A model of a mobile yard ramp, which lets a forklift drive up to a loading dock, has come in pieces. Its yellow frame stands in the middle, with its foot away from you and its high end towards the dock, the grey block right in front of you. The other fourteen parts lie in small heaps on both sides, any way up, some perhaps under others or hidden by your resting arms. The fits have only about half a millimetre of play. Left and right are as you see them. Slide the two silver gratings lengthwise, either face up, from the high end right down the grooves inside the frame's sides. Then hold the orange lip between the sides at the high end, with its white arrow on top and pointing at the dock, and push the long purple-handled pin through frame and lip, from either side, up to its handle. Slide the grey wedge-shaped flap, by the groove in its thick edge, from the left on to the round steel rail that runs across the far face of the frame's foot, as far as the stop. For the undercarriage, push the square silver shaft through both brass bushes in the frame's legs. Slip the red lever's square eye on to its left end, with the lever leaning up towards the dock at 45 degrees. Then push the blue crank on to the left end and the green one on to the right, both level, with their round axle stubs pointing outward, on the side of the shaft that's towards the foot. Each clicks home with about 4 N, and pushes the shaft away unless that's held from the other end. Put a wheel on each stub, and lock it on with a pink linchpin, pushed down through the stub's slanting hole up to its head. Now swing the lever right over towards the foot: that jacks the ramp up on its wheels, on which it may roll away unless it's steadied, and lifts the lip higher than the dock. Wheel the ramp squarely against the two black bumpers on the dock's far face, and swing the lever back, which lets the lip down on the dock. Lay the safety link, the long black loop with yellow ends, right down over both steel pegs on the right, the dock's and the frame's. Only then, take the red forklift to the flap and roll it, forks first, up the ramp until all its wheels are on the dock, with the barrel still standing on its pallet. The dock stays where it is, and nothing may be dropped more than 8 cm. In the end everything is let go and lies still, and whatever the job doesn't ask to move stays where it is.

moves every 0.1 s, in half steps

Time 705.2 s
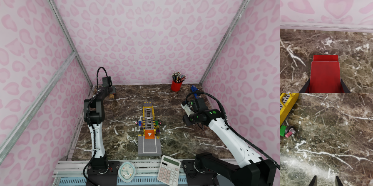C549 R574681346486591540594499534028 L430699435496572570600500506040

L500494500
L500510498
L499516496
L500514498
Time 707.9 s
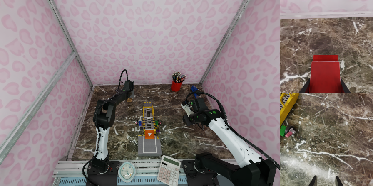C549 R574681346486591540594499534028 L474700423502573568600500497040

L573478488506492499490
L562480493506492499490
L567484496504492501490
L571500497502492502490
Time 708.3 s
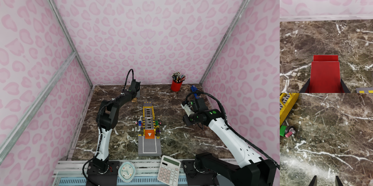C549 R574681346486591540594499534028 L486696421504571570600498496040

L561512497498490502490
L568528493497492503490
L569538489495492505490
L558534492495490505490
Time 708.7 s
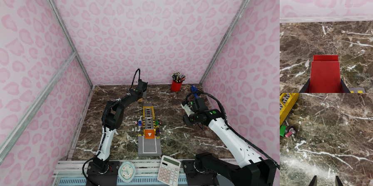C549 R574681346486591540594499534028 L499696421505570571600498495040

L558530494497490505490
L552526495497490505490
L540526495497490505490
L532530495497490505490
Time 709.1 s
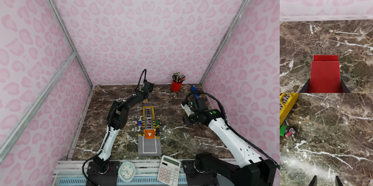C549 R574681346486591540594499534028 L509697420506570571600497495040

L525534493495492507490
L520534496497492507490
L513530495497492507490
L509530494497492507490
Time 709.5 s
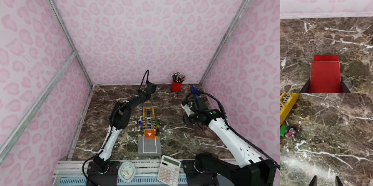C549 R574681346486591540594499534028 L513699420505571570600497495040

L507528496497492507490
L508528498499492504490
L506532499499492504490
L502534498499492506490
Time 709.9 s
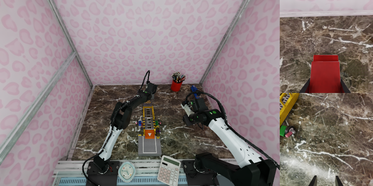C549 R574681346486591540594499534028 L514701420505571570600497495040

L500534498499492506490
L500532500499492506490
L500526500501492504490
L500524500501494504490
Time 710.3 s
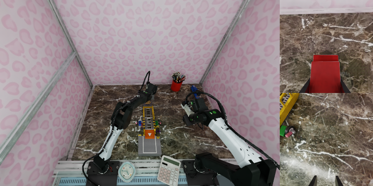C549 R574681346486591540594499534028 L514702419504572569600498496040

L500520500501494504490
L500518500501494504490
L500518500501494504490
L500518500501494504490
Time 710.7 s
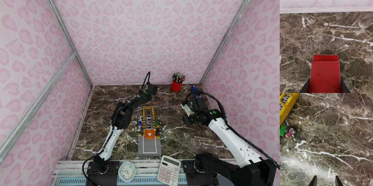C549 R574681346486591540594499534028 L514704419503572569600499497040

L500512500
hold
L499494504
L501494504
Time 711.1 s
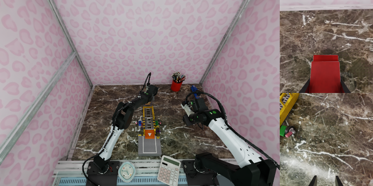C549 R574681346486591540594499534028 L514705419501572570600500498040

L501494504
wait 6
L500506498
L500508498
L500510498
L500514498
L499512494496500501490
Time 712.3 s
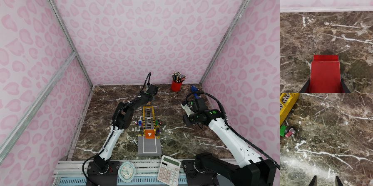C549 R574681346486591540594499534028 L515705420501571570600500499040

L498510490494500499490
L498508480488500501490
L498506472482502500490
L498504464476502501490
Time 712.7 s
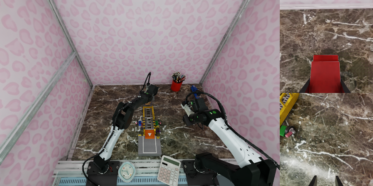C549 R574681346486591540594499534028 L514705418500573568600501500040

L501502457471502500490
L502506451469502499490
L500514445465504499490
L500520436467504501490
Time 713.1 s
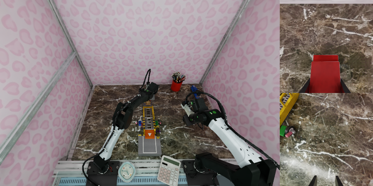C549 R574681346486591540594499534028 L514702415501579561600499500040

L500520434472504502490
L501516430482504502490
L500508426490504500490
L498494425494504499490
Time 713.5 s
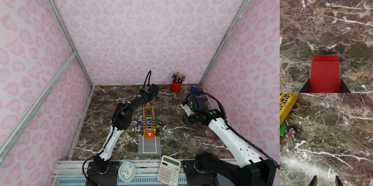C549 R574681346486591540594499534028 L514704409500582558600500499040

L498494425492504500490
L497496431494502499490
L496496433494502499490
L496492433
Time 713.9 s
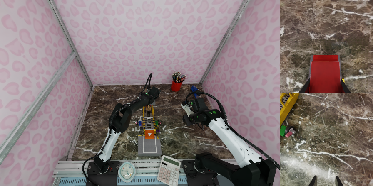C549 R574681346486591540594499534028 L514703401501581558600500499040

L498492433494500499490
L496494433490500500490
L496494435486502501490
L494494434486502501490
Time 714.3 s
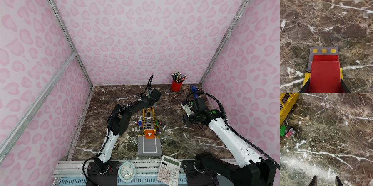C549 R574681346486591540594499534028 L515702396501582558600500499040

L491492428488502501490
L487492423488502501490
L489492423488502501490
L488492427490500500490
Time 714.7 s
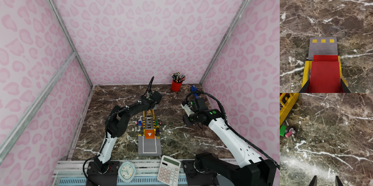C549 R574681346486591540594499534028 L516700389501582557600500498040

L487492429490500502490
L486492427490500502490
L484492428492500502490
L485492430492500502490
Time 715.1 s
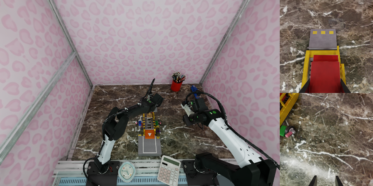C549 R574681346486591540594499534028 L516699382501583556600499498040

L486492434492500502490
L486494444492500502490
L485496448492500502490
L485496450492500502490
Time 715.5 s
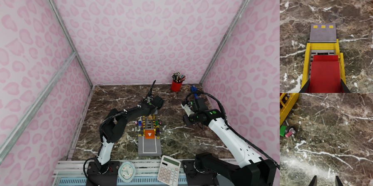C549 R574681346486591540594499534028 L516698377501582557600499499040

L485496450492500502490
L484498454490502502490
L484496454490502502490
L484496454492502502490
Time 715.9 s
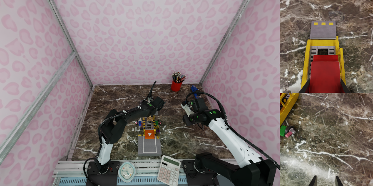C549 R574681346486591540594499534028 L516697375501583556600499499040

L484498456492502502490
L486498462492502502490
L485500468492502502490
L485500470492502502490
